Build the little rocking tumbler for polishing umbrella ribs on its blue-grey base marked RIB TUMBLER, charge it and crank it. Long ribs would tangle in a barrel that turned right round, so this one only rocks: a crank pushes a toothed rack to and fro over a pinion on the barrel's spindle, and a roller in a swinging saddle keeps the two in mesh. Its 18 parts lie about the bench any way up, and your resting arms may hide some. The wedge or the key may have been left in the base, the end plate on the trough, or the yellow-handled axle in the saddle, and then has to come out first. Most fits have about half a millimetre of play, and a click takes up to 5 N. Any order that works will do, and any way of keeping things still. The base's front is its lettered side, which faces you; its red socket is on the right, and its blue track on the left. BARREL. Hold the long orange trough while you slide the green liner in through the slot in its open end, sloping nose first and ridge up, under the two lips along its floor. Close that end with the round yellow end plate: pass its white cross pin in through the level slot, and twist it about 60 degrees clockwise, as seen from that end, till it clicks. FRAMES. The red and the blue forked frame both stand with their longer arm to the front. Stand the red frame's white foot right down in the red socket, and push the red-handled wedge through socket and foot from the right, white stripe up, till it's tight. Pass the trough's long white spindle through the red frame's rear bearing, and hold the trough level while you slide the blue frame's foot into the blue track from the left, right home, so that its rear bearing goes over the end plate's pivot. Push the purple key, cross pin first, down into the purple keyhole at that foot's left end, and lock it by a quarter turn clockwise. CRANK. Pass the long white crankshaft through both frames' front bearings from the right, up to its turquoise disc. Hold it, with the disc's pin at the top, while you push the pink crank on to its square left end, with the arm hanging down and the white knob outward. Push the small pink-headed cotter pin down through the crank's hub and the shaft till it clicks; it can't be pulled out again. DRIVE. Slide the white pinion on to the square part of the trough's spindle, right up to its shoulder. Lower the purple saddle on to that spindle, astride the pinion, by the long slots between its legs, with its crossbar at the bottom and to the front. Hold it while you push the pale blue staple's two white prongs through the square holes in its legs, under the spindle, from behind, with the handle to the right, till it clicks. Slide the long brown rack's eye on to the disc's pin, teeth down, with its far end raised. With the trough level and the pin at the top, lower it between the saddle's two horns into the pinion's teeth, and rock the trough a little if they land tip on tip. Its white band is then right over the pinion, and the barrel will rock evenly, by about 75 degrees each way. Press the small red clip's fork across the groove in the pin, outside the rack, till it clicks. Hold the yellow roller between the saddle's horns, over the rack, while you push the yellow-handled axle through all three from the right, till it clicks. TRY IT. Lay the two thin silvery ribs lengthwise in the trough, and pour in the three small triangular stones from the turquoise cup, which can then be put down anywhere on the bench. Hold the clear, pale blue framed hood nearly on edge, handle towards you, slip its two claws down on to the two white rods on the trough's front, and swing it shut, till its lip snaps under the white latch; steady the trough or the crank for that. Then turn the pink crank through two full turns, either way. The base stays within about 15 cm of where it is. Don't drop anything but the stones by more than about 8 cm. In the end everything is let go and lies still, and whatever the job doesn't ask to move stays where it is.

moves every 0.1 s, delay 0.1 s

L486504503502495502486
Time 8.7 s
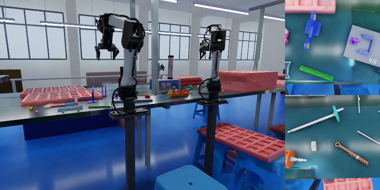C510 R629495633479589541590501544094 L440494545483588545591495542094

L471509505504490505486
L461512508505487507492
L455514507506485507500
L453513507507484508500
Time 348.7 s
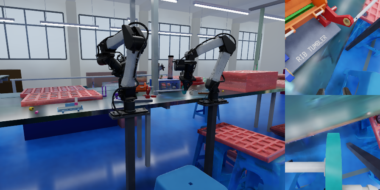C510 R575551564497596529598497519010 L476524542561565545574473438019

R490486507506501506490
R492487507506501506490
R493487507506501506490
R493487507506501506490
R492487507506501506490
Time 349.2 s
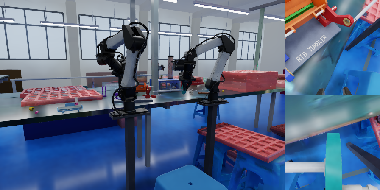C510 R574551564496595530598498520010 L476524542561565545574473438019

R493488507505502505490
R496491505504502504490
R499495504502501503490
R501498502
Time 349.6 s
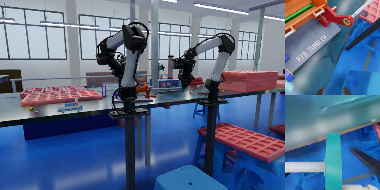C510 R572548566492594534598501519010 L476524542561565545574473438019

hold
R502502500
R502502500
R502502500
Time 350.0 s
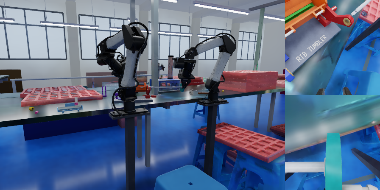C510 R572547566491593534598502519010 L475524542561565545574473438019

R502502500
R502502499
R502502499
R501502499
R502502499
R501502499
R502502499
R502502500
R502502499
R501502499
R501502499
R500503498499500498490
R497505497499500497490
R497505496499500497490
R497503496
R496500497
R496499497
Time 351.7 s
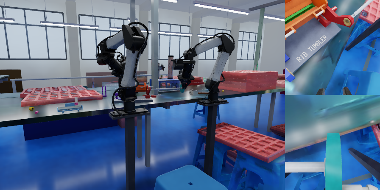C510 R572549566494594535598499519010 L475524542561565545574473438019

R496499497
R496499497
R496499497
R496498498
R496497499
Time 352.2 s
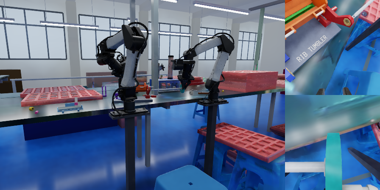C510 R572549565495594534598498519010 L475524542561565545574473438019

R496497499
R497498499
R498499500
hold
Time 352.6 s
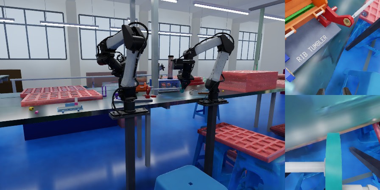C510 R572549565494594534598500519010 L475524542561565545574473438019

hold
R497499500
R495500500
R492500499500500501490
R491500499500499502490
R490500499499499503490
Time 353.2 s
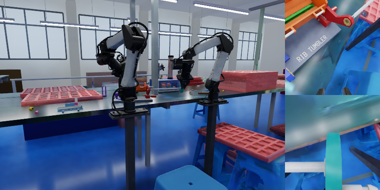C510 R570549565494594534598500518010 L475524542561565545574473438019

R491500499499499503490
R490500498
R489501499500499502490
R491501499
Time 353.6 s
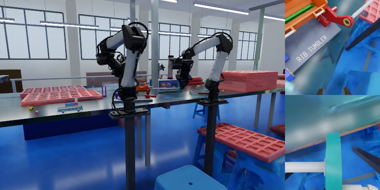C510 R567549564492594533598502518010 L475524542561565545574473438019

R495500500
R498500500500499500490
R500500500
R501500500501499499490
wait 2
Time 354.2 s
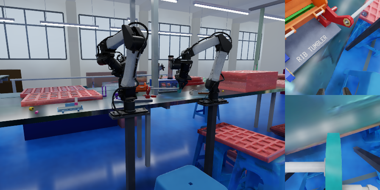C510 R567549564492594533598502519010 L475524542561565545574473438019

R502500501
R502500501
R502500501
R502500501
R502500501
R502500501
R502500501
R502500501
R502500502
R502500501
R502500501
R502500501
R502500501
hold
R502500501
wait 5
R498500500
R495499499
R492499498500501501490
R492499498
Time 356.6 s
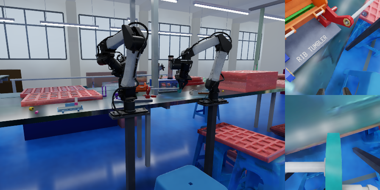C510 R566549564492594534598501519010 L475524542561565545574473438019

R490499498
R489499497
R489500497
R489500497
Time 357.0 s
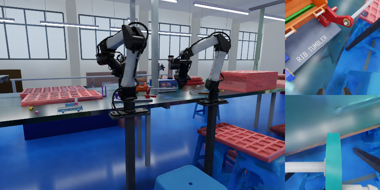C510 R565549564493594534598501519010 L475524542561565545574473438019

R488500497
R487500497
R486500497
R485501497
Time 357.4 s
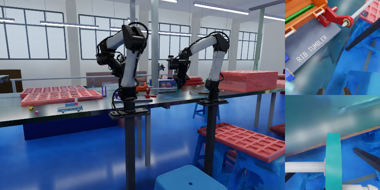C510 R563548564493594534598500519010 L475524542561565545574473438019

R486501497
R483502496
R481503496498500503490
R479503496498500503490
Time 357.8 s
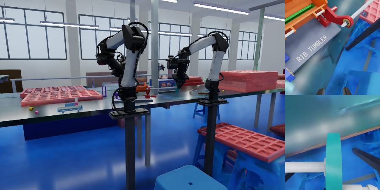C510 R563547564495594535598498519010 L475524542561565545574473438019

R500500500500500500490
R500500500
R503499501
R503500500
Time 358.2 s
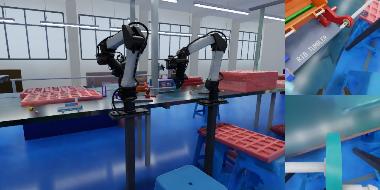C510 R561548563494593535598499519010 L475524542561565545574473438019

R503500500
R500500500499500501490
R497500499499500503490
R494501498499500504490
R492501498498500505490
R489501497498500506491
R486501497498500508490
R486501497498500508490
R485501497498500507490
R484501496498500506491
R482501496498500506490
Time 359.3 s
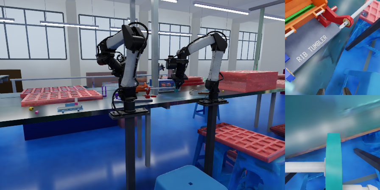C510 R560548563494593535598500519010 L475524542561565545574473438019

R478501496498500506490
R477501495498500506490
R476500495498500506491
R477500495498500506490
R478499495498500506490
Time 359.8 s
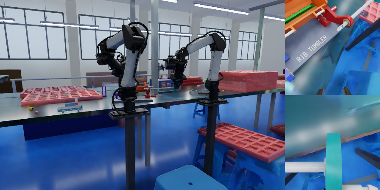C510 R558548563493593535598500519010 L475524542561565545574473438019

R477499495498500506490
R476499495498500506490
R477499495498500505490
R477500495498500505490
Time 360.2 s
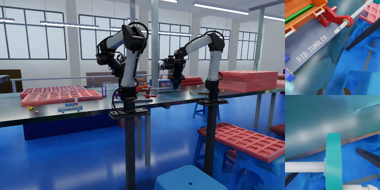C510 R555548563493593535598500519010 L475524542561565545574473438019

R477500495498500505490
R478500495498500505490
R478500495498500505490
R478500495498500505490
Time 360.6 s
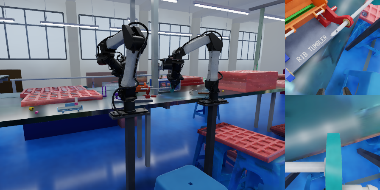C510 R552548562493593535598500520010 L475524542561565545574473438019

R478500495498500505490
R478500495498501505490
R478500495498501505490
R479500495498501505490
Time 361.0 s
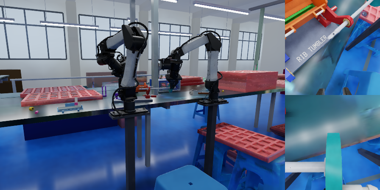C510 R549548562493593535598500520010 L475524542561565545574473438019

R479500495498500505490
R479500495498500505490
R479500495498500505490
R478500494498501505490
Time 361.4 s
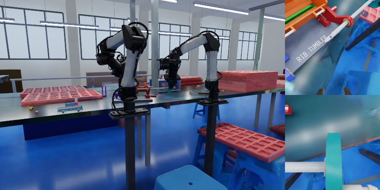C510 R547548561493593535598500520010 L475524542561565545574473438019

R478500494498501505490
R479500495498501505490
R480500495499501505490
R480499495499501505490
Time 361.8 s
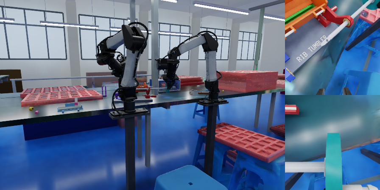C510 R544548561493593535598500520010 L475524542561565545574473438019

R480499495498501504490
R479499495498501504490
R480499495499501504490
R482499495499501504490
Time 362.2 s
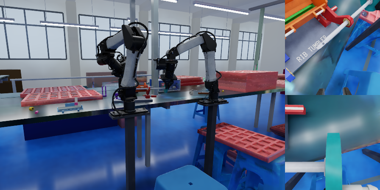C510 R541548560492593535598501520010 L475524542561565545574473438019

R482500495499501504490
R482499495499501504490
R482499495498501503490
R482499496499501503490
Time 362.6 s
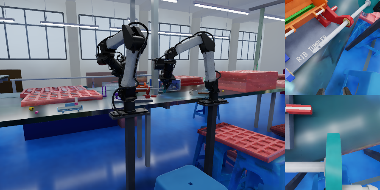C510 R538548560492593535598501520010 L475524542561565545574473438019

R482499495499501503490
R483499495498501503490
R484500496498501503490
R484500495498501503490
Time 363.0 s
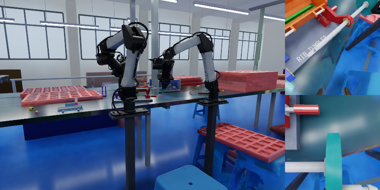C510 R535548559492593535598501520010 L475524542561565545574473438019

R484500495499501503490
R483500495499501503490
R483500495499500503490
R484500495498501503490
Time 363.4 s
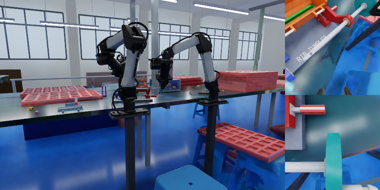C510 R533548559491593535598502520010 L475524542561565545574473438019

R484500495
R483500495
R483500495
R485500496
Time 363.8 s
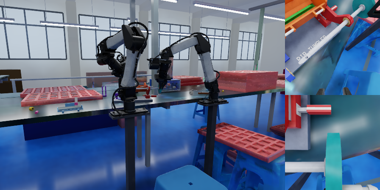C510 R530548559491593535598502520010 L475524542561565545574473438019

R488501496
R493501497499501501490
R496502498499501499490
R499503498
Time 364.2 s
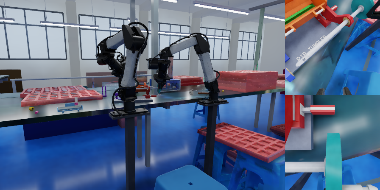C510 R529548559491593535598502520010 L475524542561565545574473438019

R500503499499501498490
R499503498
R499503498
R498503498
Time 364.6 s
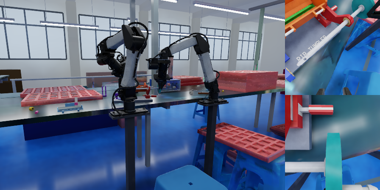C510 R530548559493593535598500520010 L475524542561565545574473438019

R497503498
R497503498
R497503498
R498503499
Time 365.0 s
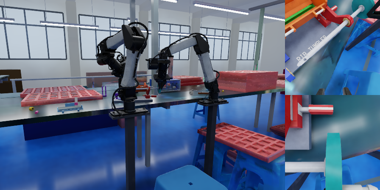C510 R530548558493593535598500520010 L475524542561565545574473438019

R499502499
R499502499
R499502499
hold
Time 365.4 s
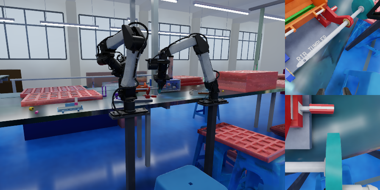C510 R529548558493593535598500520010 L475524542561565545574473438019

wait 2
R499501499
R498501499
R495501499
R493501499
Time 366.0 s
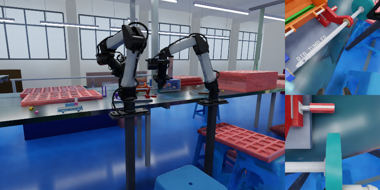C510 R529548558493594534598500519010 L475524542561565545574473438019

R494501499
R495500499
R495500499
R493500499500500500490
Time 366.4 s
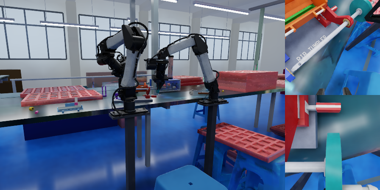C510 R526548557492594534598501519010 L475524542561565545574473438019

R493499499
R494499499
R493499499500499500490
R493499499
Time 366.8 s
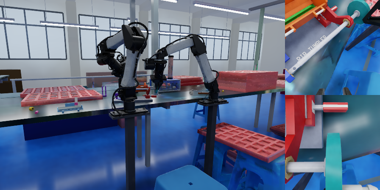C510 R524548557492594534598501519010 L475524542561565545574473438019

R494499499
R493499499
R491499499
R491499499
